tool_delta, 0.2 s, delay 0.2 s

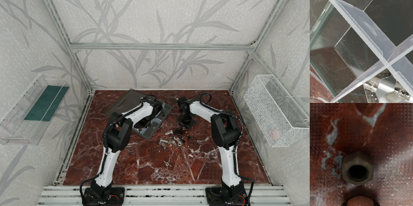R 192 872 501, -1 100 -1, 84 0 -55, 23. L -111 827 486, -46 88 11, 87 43 22, 24. Camera 886, 0 77 63, 100 0 0

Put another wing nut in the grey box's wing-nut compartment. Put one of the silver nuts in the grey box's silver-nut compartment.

R479447402511509457488 L493445461482499526502
